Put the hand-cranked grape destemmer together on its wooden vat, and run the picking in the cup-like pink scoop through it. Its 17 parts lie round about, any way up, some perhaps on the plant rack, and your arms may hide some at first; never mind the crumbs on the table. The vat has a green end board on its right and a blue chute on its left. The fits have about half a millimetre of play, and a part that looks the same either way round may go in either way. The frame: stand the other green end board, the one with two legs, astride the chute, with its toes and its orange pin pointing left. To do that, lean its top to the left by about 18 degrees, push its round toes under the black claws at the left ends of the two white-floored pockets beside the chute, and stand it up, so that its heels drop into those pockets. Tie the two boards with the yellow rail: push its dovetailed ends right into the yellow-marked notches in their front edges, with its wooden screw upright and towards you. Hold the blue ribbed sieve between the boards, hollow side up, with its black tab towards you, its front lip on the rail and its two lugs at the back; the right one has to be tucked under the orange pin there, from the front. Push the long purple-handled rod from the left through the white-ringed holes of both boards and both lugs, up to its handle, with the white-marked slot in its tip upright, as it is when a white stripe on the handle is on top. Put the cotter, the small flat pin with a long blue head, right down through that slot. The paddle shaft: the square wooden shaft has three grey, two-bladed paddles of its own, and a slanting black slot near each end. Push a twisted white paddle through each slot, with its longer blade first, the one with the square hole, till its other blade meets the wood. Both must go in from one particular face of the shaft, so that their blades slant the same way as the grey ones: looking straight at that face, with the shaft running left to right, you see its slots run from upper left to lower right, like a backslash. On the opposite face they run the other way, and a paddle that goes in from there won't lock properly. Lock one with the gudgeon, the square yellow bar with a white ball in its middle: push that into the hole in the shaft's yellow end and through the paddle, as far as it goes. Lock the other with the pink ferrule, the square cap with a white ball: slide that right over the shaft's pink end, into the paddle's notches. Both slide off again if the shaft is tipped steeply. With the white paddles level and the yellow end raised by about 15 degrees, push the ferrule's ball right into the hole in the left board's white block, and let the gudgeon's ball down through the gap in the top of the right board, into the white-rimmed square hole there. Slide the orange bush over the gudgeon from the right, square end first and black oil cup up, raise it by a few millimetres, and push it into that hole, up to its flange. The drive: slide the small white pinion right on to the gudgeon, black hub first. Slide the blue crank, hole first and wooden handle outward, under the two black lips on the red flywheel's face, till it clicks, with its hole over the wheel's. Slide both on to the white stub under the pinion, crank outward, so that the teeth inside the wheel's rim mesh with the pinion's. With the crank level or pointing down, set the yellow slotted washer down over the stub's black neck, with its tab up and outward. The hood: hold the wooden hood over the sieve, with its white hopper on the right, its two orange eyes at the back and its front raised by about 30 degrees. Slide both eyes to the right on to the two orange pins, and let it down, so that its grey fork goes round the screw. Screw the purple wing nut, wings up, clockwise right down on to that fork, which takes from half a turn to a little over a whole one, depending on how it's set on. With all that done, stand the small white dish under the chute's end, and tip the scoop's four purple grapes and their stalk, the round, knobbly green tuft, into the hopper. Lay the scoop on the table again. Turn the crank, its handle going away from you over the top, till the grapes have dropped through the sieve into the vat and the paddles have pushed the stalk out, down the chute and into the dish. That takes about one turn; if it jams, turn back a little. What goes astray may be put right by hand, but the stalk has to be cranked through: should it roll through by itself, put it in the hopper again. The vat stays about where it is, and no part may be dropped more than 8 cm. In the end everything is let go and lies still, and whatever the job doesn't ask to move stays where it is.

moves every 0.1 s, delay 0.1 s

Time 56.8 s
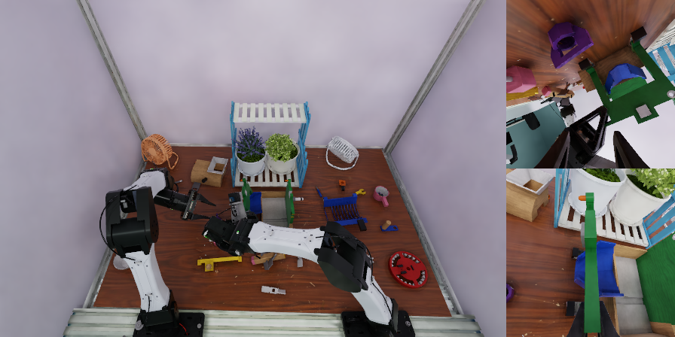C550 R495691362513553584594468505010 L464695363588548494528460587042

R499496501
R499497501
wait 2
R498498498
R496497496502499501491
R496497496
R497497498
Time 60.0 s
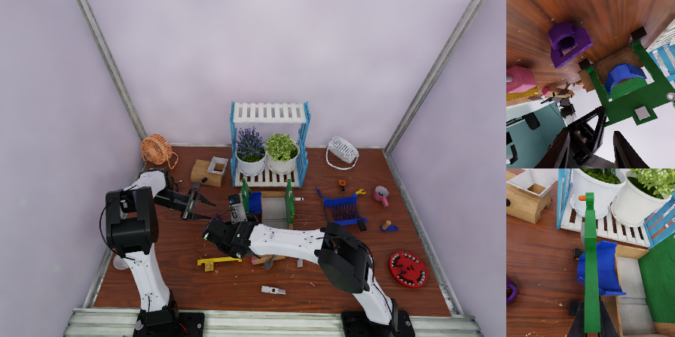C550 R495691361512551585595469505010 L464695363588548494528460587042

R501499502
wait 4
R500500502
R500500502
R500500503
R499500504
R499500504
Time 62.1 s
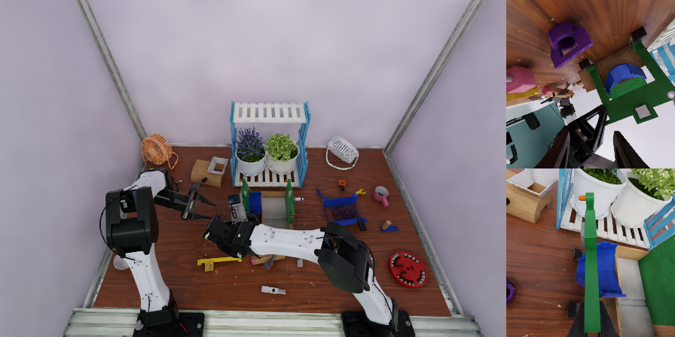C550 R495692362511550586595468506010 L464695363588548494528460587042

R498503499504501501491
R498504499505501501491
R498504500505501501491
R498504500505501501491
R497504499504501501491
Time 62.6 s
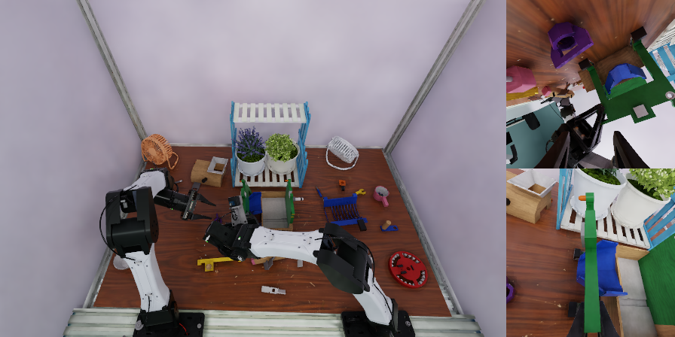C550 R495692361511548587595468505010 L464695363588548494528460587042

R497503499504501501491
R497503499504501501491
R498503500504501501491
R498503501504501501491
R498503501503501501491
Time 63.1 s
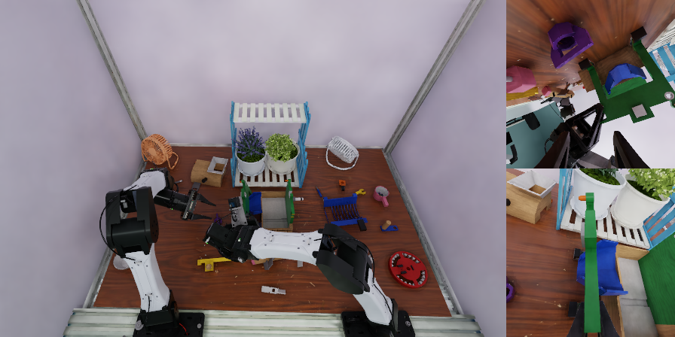C550 R495693361511547587595468505010 L464695363588548494528460587042

R498502500503501501491
R498502501503501501491
R498502501503501501491
R499502502
R499502501
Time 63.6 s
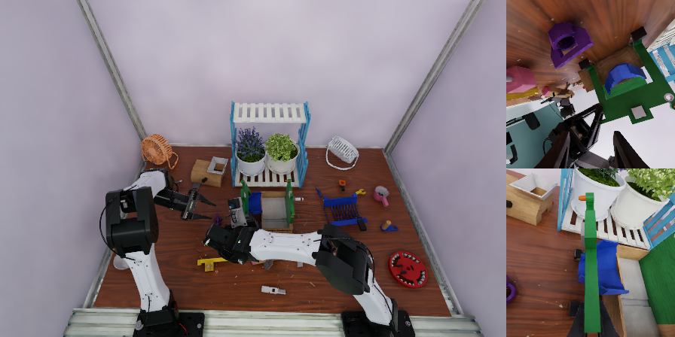C550 R494692360511546588595469504010 L464695363588548494528460587042

R500504501
R500504501
R500504501
R501503501
R501503501
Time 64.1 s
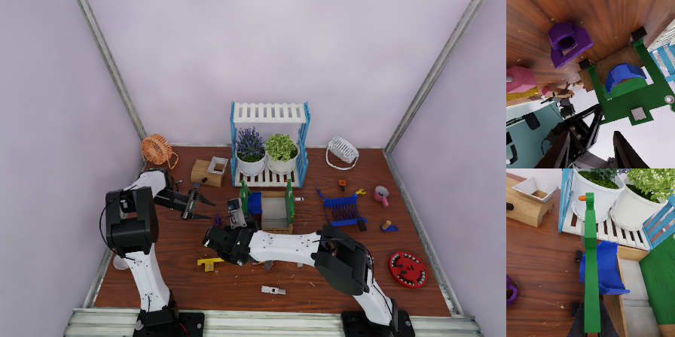C550 R494693360511544589595469504010 L464695363588548494528460587042

R501502501
R501502501
R501502501
R501502501
R501502501
R501502501
R500502501
R500502501
R500502501
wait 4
R499501499
R498501498
R498500497
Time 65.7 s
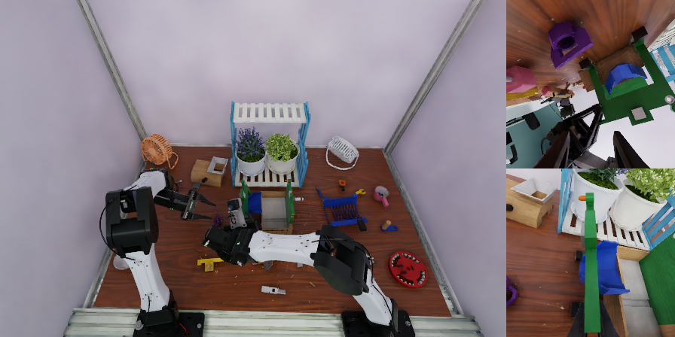C550 R494693360511543589595469503010 L464695363588548494528460587042

R498499496
R498499496
R497498496
R498498498497499500491
R500498500497500500491
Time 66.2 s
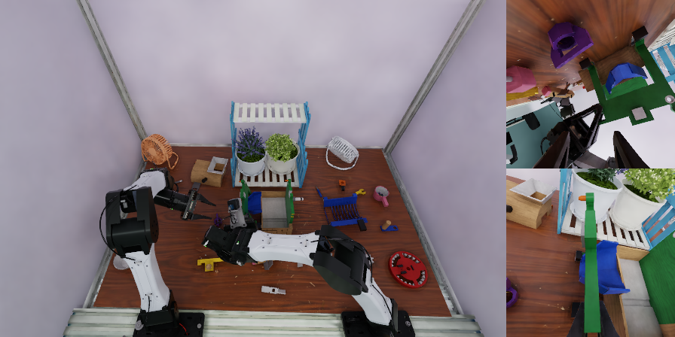C550 R494693360512543589595470502010 L464695363588548494528460587042

R500498500496500500491
R500498500496499499491
R500499500496499499491
R500499500495499499491
R500500500495499499491
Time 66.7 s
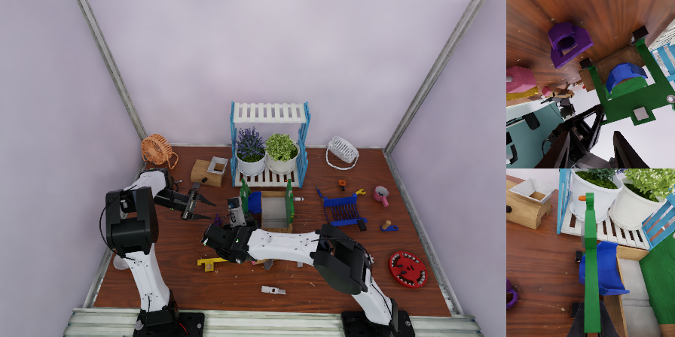C550 R494692361512545589595470502010 L464695363588548494528460587042

R499500498495498499491
R497501491495497498491
R497501491496497497491
R497501491496497497491
R497501491496497497491
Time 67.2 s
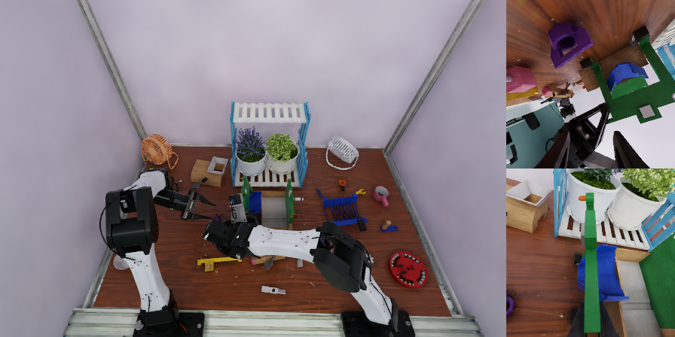C550 R494692363513545588596472500010 L464695363588548494528460587042

R498501491496497497491
R498502492497497498491
R499502494497498498491
R499502494497498499491
R499502494497498499491
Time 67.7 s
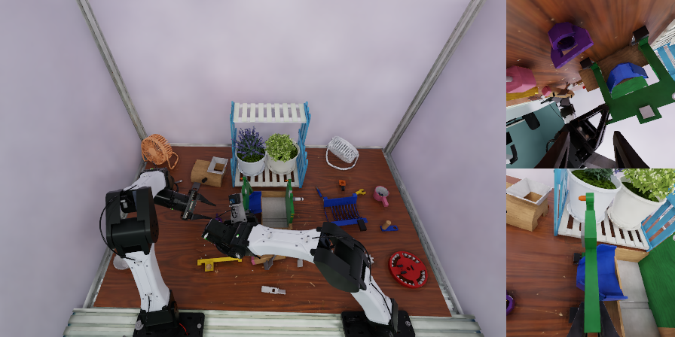C550 R495691363514546588596471501010 L464695363588548494528460587042

R498502495
R498502496
R498502496
R499502497
R499501498
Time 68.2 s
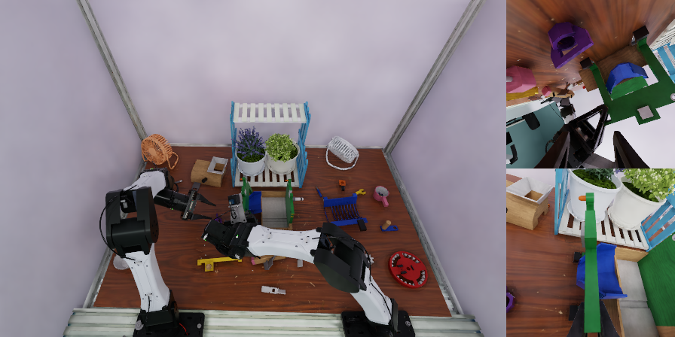C550 R494691362513547587595470501010 L464695363588548494528460587042

R499501498
R499501498
R499502498
R499502499
R499502499
R499502499
R499502500
R499502500
R499502500
R500502500
R500502500
R500502499
R500502499
hold
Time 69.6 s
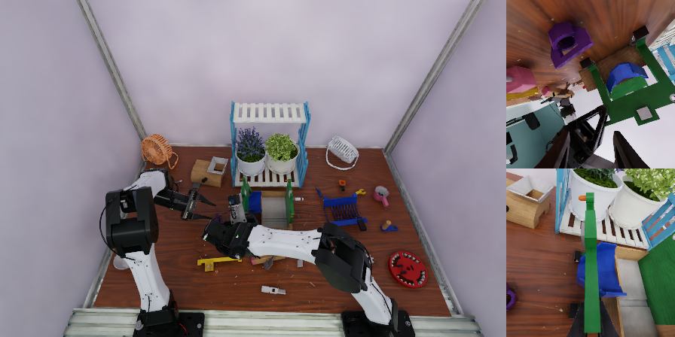C550 R494691362513548587595470502010 L464695363588548494528460587042

R500501500
R500500500
R499500500
R499499501
R498498501499500500491
R498497501
R498496501
R499493503501502499491
R499492503
R499493504501502499491
R500495504502502499491
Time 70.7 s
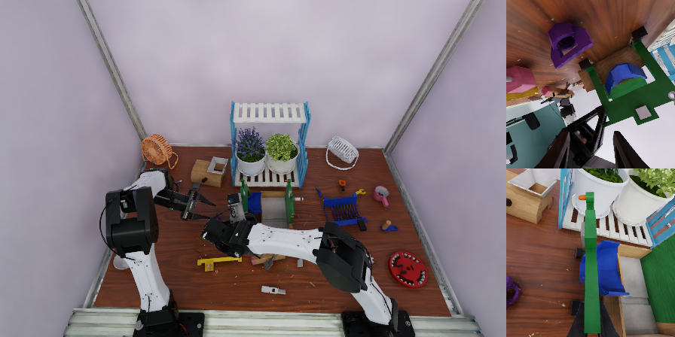C550 R494691361512552585595470505010 L464695363588548494528460587042

R501497505502503499491
R501499505503503499491
R501500506503503500491
R501502506504503500491
R501502506504503499491
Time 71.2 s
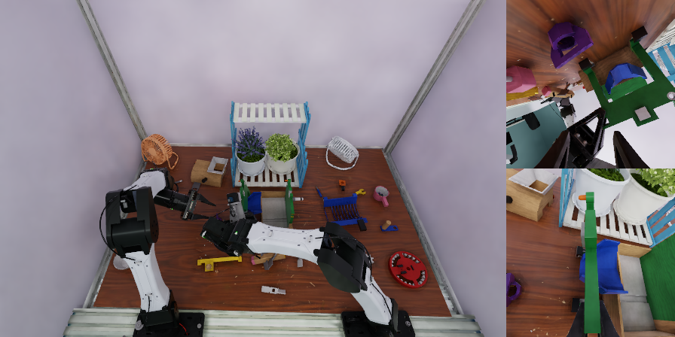C550 R494691361512554583595470506010 L464695363588548494528460587042

R501502506504503499491
R501502506504503499491
R501502506504503499491
R501502506504503499491
R501502506504503500491
R502502506503502500491
R502501505
R501500503
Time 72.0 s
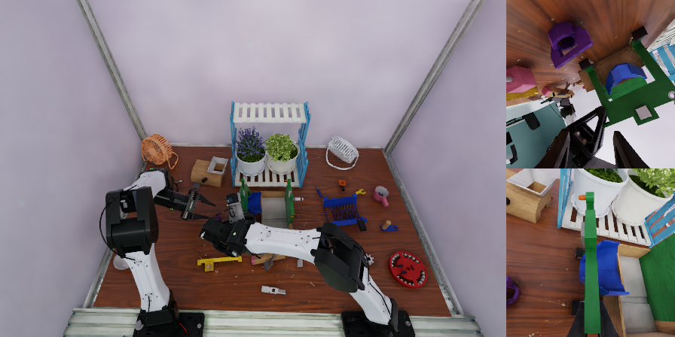C550 R493691361513552584595469504010 L464695363588548494528460587042

hold
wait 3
R500500502
R500500502
R500500503
R500500504
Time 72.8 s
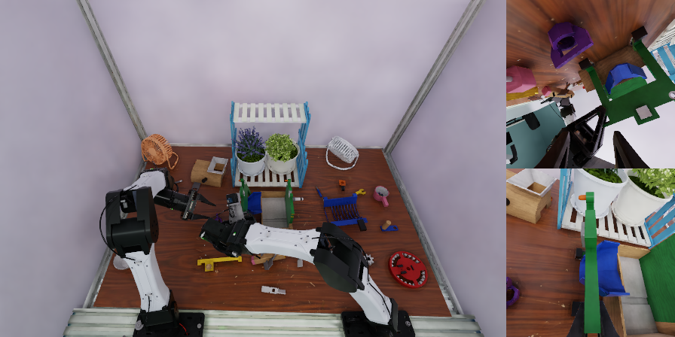C550 R493691362513551585595469504010 L464695363588548494528460587042

R499500502
R498500500501500501491
R498501500
R498501499502500501491
R498502499
R498502499503500501491
R498502499
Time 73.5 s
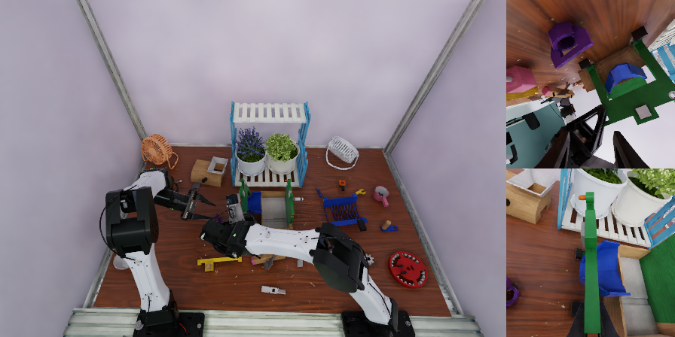C550 R493692362513550585595468504010 L464695363588548494528460587042

R498502499
R498501500502500501491
R498501500
hold
R498501500
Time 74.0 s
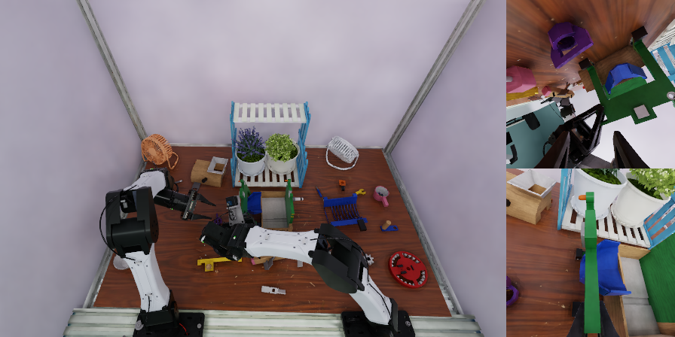C550 R493692361513548586595468503010 L464695363588548494528460587042

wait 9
R498500500
R497500500
R496499500
R495499500
R495498500
R494498500
R493498500
R492497501
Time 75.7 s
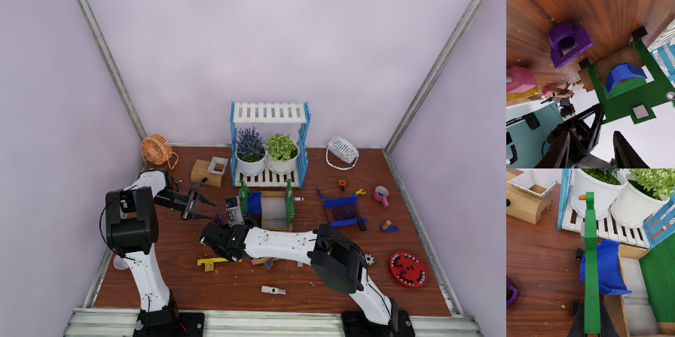C550 R493693361514547587594467503010 L464695363588548494528460587042

R491497501
R491497500500500503491
R490497500500500504491
R490497501500500504491
R489497501500500505491
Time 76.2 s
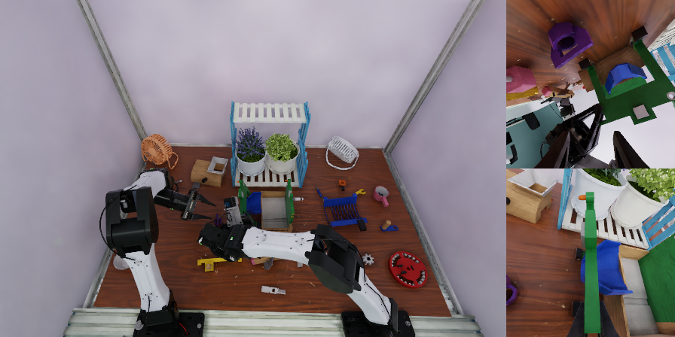C550 R492693361515547587594465503010 L464695363588548494528460587042

R489497501500500505491
R489496501500500505491
R490496501500500506491
R490496501500500506491
R490496501500500506491
